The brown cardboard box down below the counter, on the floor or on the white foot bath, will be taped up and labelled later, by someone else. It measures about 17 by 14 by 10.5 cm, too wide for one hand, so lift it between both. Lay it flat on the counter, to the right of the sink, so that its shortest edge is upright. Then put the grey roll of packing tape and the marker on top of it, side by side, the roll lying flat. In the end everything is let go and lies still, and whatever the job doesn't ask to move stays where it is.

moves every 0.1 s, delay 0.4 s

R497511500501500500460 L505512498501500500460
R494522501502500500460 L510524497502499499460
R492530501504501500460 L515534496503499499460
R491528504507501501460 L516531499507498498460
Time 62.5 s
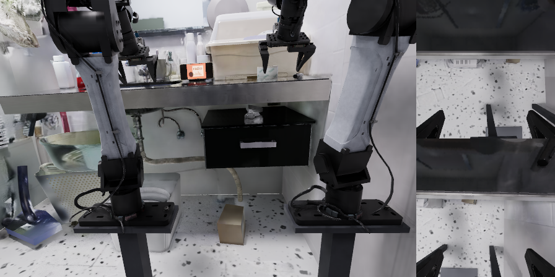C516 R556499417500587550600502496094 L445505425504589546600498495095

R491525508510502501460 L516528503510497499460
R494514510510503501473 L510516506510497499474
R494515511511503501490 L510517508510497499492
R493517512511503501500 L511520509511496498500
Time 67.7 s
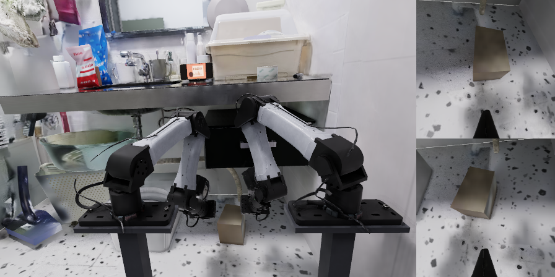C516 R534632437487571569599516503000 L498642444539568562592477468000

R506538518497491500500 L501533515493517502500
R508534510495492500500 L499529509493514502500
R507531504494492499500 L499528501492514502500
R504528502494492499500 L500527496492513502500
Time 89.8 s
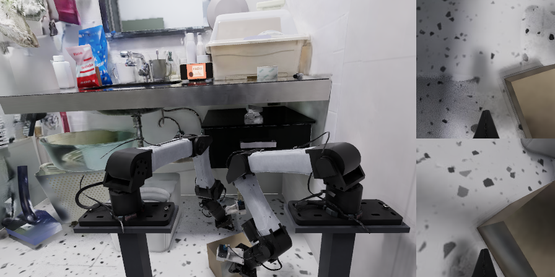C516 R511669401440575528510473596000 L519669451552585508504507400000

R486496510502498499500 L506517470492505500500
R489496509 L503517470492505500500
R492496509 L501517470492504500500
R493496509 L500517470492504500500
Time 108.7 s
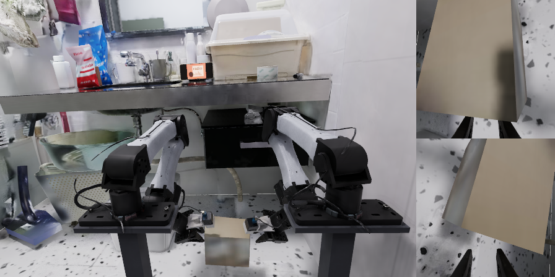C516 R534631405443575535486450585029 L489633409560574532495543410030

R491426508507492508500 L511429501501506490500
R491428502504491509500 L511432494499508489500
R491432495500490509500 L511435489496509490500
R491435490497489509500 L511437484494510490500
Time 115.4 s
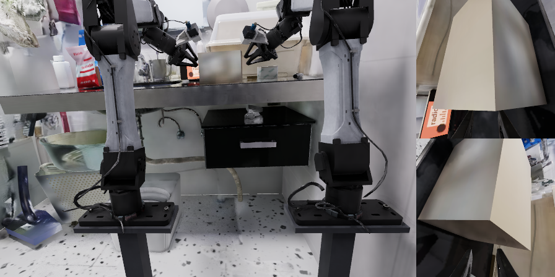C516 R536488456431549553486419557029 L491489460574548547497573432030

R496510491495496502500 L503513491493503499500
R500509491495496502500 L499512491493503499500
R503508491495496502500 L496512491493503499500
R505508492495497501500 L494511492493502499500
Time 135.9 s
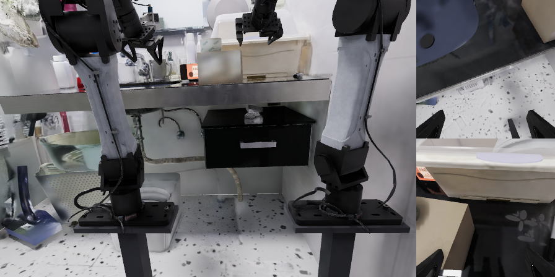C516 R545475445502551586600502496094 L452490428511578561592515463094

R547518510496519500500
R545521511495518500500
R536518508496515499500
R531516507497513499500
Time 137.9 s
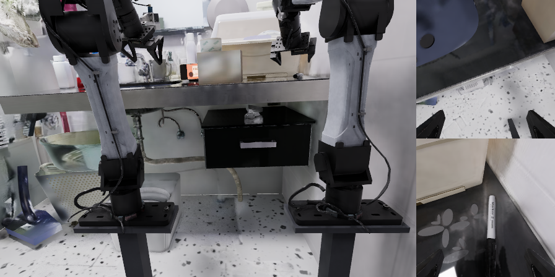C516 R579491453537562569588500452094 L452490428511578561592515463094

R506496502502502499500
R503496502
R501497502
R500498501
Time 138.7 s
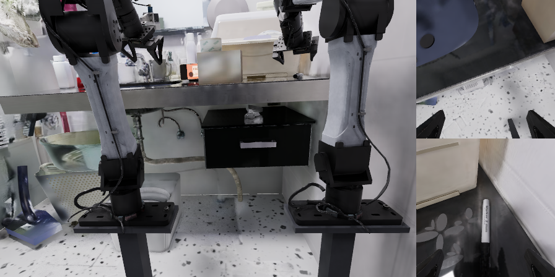C516 R581490453541561568586499450094 L452490428511578561592515463094

R509512512500502500460
R512519516500502500470
R512523515499502500490
R508524513499501500495
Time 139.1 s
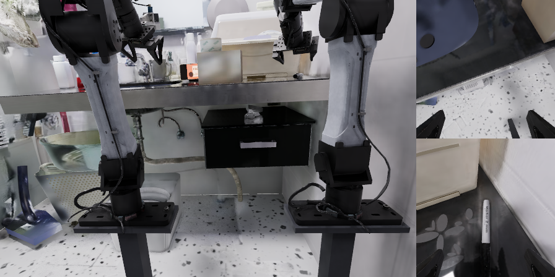C516 R581490453541560568586499449075 L452490428511578561592515463094

R505522511
R502516508
R501514506
R500514505
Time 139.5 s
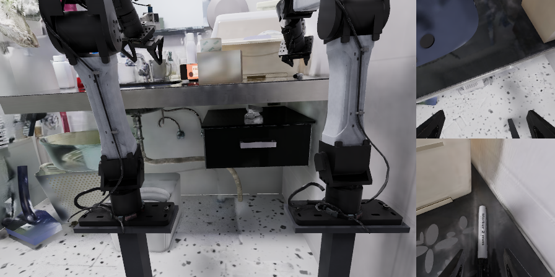C516 R586495458544560567584500446046 L452490428511578561592515463094

R500517504498498501500
R500519504497498501500
R499518504497498501500
R498519504497497501500
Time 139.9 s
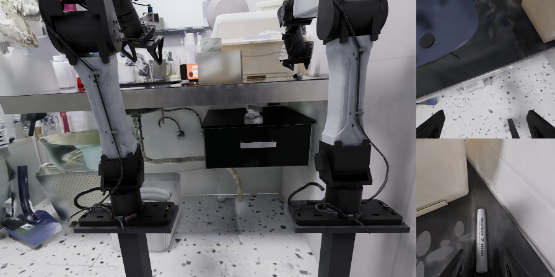C516 R587497460544559568583500445046 L452490428511578561592515463094

R497517503497497501500
R497515502497497501500
R496511501497497501500
R496511500497497500500
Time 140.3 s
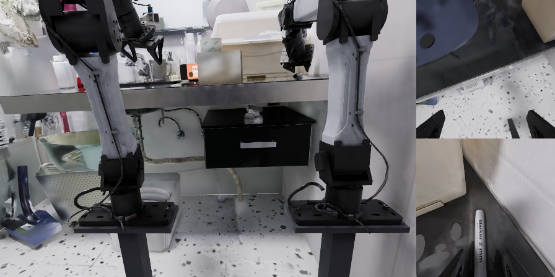C516 R588500461545559567583500444046 L452490428511578561592515463094

R496511500497497500500
R496512500497497501500
R497509500497498501500
R498505500
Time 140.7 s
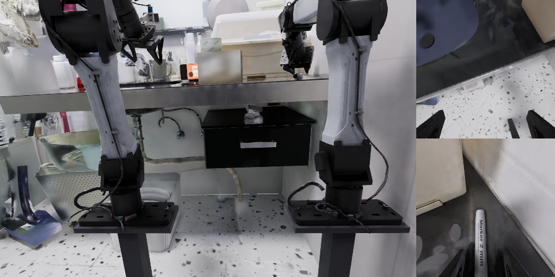C516 R588500461545559567583501445046 L452490428511578561592515463094

R499503500
R499502499
hold
hold
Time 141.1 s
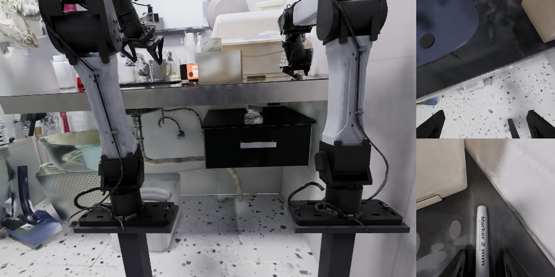C516 R588503461543560567584500446046 L452490428511578561592515463094

R500502499
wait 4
R500501499500500500461
R500501499500500500461
R500501499500500500481
R500501499500500500493
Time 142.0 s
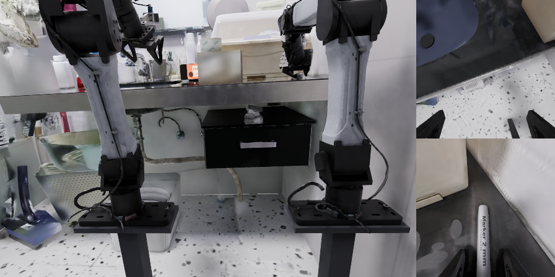C516 R587503461543561567584500446046 L452490428511578561592515463094

R500501499500500500493
R500501499500500500493
R498492495
R496483492
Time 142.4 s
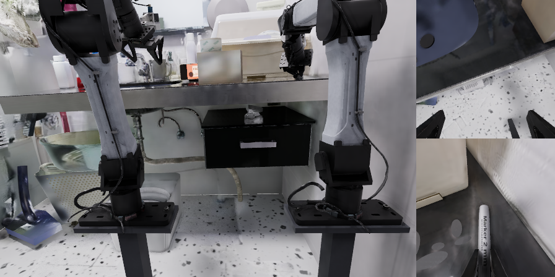C516 R587503462543561567584500446014 L452490428511578561592515463094

R492467487499498500490
R488450484500497500490
R483437484503493500490
R477438485502489500490
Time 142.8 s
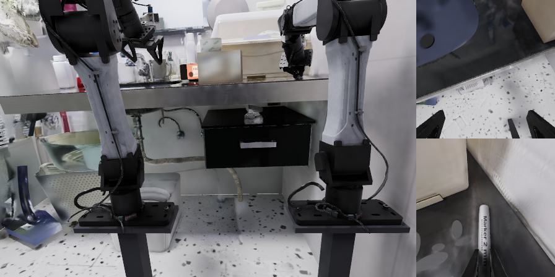C516 R587503461543561567584500446014 L452490428511578561592515463094

R472446485500485499490
R469451485498482499490
R472461487497482499490
R475469489497484499490
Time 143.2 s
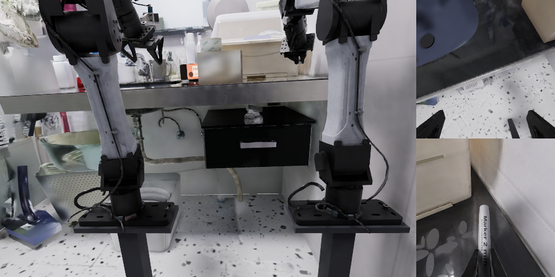C516 R585486457540559570586501450014 L452490428511578561592515463094

R483485491496489500490
R487496494496493500490
R491502497497495500490
R493499499499496500490
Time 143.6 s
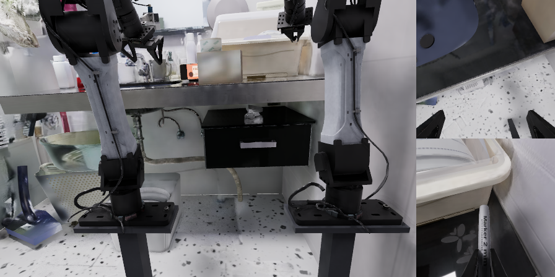C516 R578470453530557576593501463014 L452490428511578561592515463094

R494495501501497500490
R495494501
R496493501502498500490
R497494501
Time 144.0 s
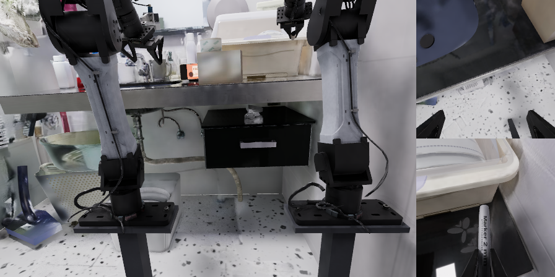C516 R576470452526561575594499467014 L452490428511578561592515463094

R499495500
R500498501
hold
hold
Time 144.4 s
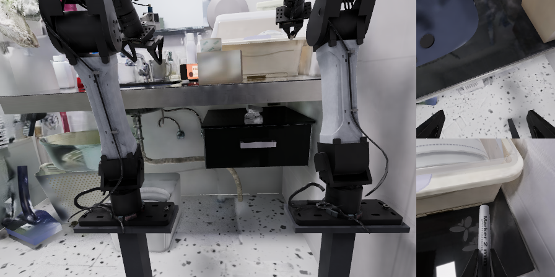C516 R575469452525560576595500469014 L452490428511578561592515463094

hold
hold
hold
R487500501501499500490
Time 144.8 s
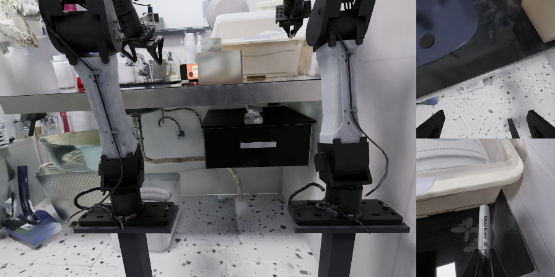C516 R575469452525560576595500469014 L452490428511578561592515463094

R475501502502497500490
R463501503502495500490
R461500503503496500490
R462494502506497500490
R477495502506500500490
R477496503505500500490
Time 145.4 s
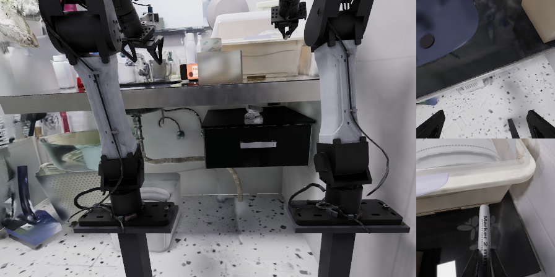C516 R567471453520562576597499476014 L452490428511578561592515463094

R475492502506500500490
R468489502508499501490
R475490503507500501490
R475493506506500501490
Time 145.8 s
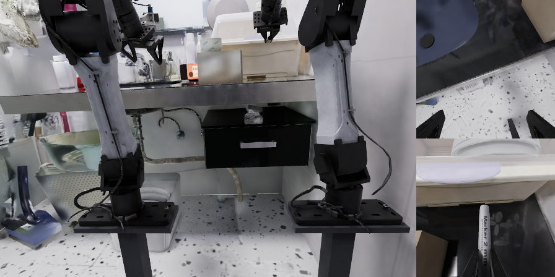C516 R553473454514561578599498484014 L452490428511578561592515463094

R473496507505500501490
R465497509505499500490
R473497507505500501490
R477497506505500501490
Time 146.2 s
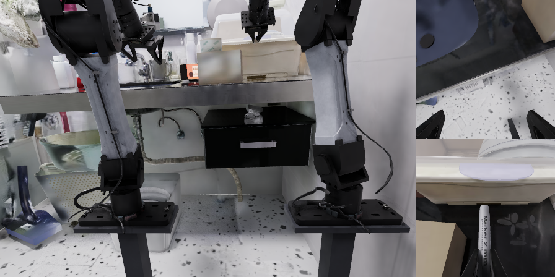C516 R542471453509558581600499490014 L452490428511578561592515463094

R482498506505501501490
R481499507505501501490
R480503507504501501490
R483505507
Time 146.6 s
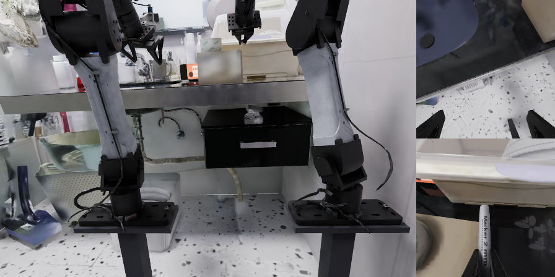C516 R531472454504557582600498496014 L452490428511578561592515463094

R491508507502503500490
R497509507502503500490
R500510506502503500490
R502505503503503501490
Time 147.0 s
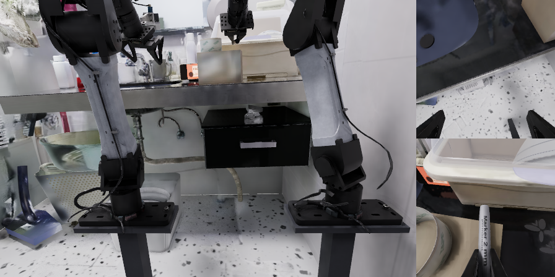C516 R524472454501554584600499499014 L452490428511578561592515463094

R502499500504503502490
R502503500503503502490
R501505500502503501490
R501505500
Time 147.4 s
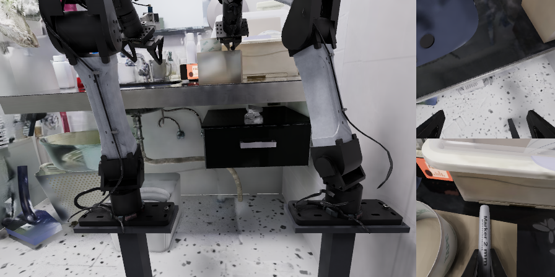C516 R522477456502555583600498499014 L452490428511578561592515463094

R501505500
R501506500
R501506500
R501506500
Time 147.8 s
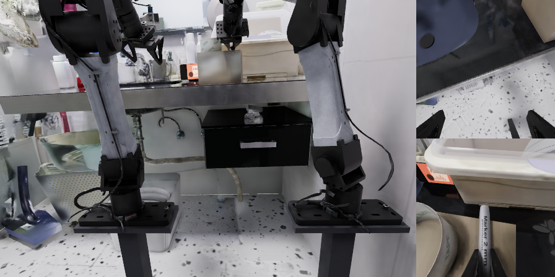C516 R523476456503553585600498498014 L452490428511578561592515463094

R501506500
R500506500
R500506500
R500506500
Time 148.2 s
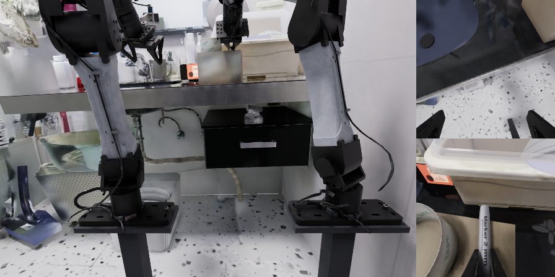C516 R523476456503552585600499497014 L452490428511578561592515463094

R499506500
R499506500
R499506500
R499506500
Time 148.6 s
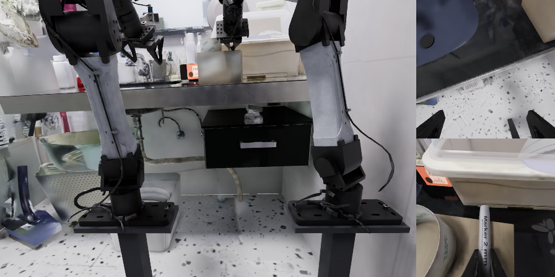C516 R523476456504551586600500496014 L452490428511578561592515463094

R499506500498499499527
R499505500498499499527
R499503500499499500519
R498501500
R498500500
R498500500
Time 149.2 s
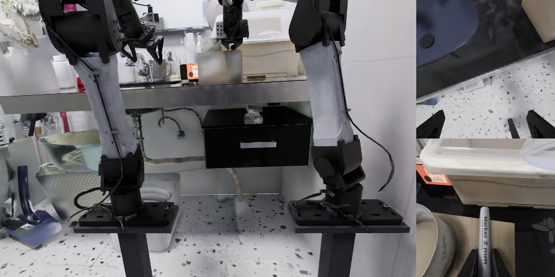C516 R524477456506552585600498494039 L452490428511578561592515463094

R498495495
R498490489
R500480478
R503471468502499500500
R510462460505501500500
R518453456508503500500
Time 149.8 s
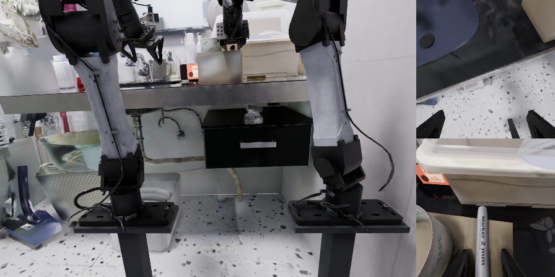C516 R523477456505553585600499495039 L452490428511578561592515463094

R525447457511505502500
R528443460514507502500
R527453473513508502500
R523463484511508502500
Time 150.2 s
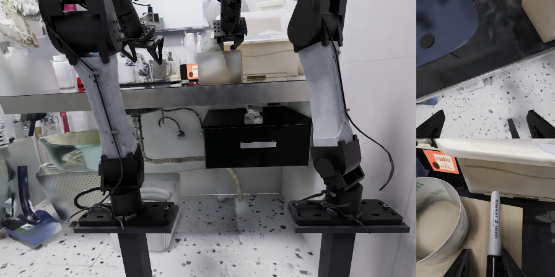C516 R519477447500559581600497503039 L452490428511578561592515463094

R520471493510508502500
R518474495509507502500
R517474496510507502500
R516474496510507502500
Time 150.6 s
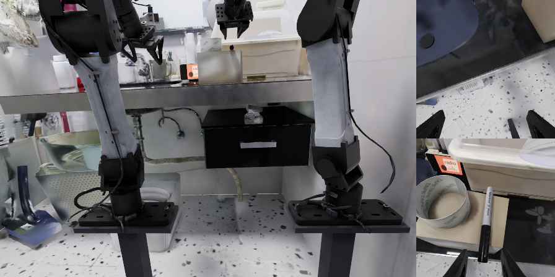C516 R522469438499555583600497503039 L452490428511578561592515463094

R515474496509506503500
R511478497508504503500
R506484499506503502500
R502493501503501501500
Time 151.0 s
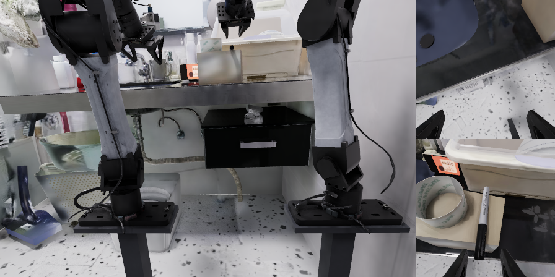C516 R524468438502554584600496500039 L452490428511578561592515463094

R499500503
R497503503
R497503502
R497504502
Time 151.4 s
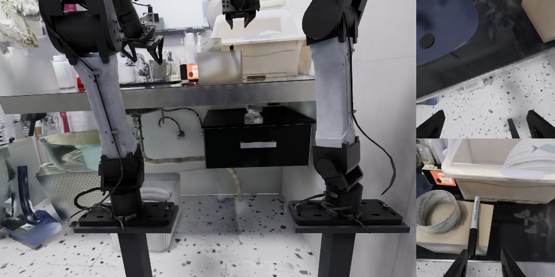C516 R527462436504548588600499496039 L452490428511578561592515463094

R497504502
R498504502
R497504501
R497504501
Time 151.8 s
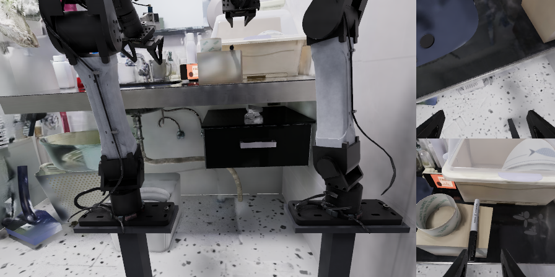C516 R527461437504547588600500496039 L452490428511578561592515463094

R497504501
R499503500
R499502500
hold
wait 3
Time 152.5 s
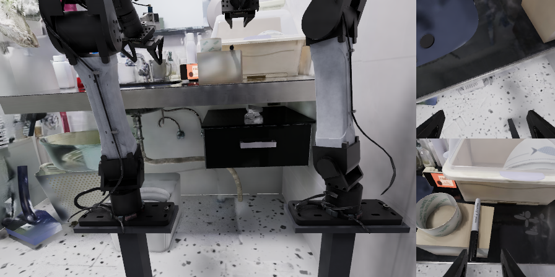C516 R526462437503548588600500496039 L452490428511578561592515463094

hold
hold
hold
hold
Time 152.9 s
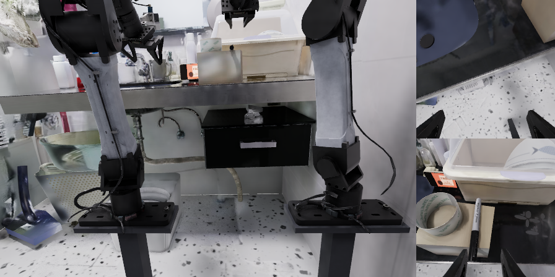C516 R526462437503548588600500497039 L452490428511578561592515463094

hold
hold
hold
hold
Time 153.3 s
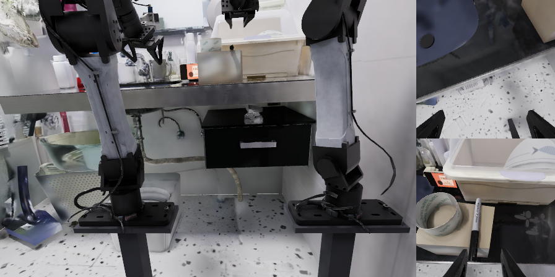C516 R526462437503548588600500497039 L452490428511578561592515463094

hold
hold
hold
hold
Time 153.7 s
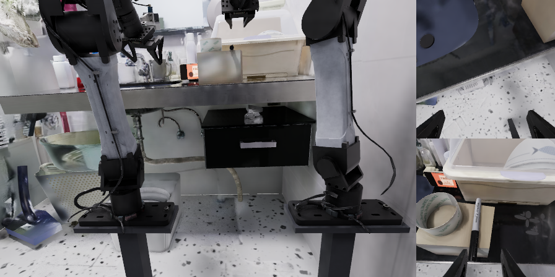C516 R526462437503548588600500497039 L452490428511578561592515463094

done
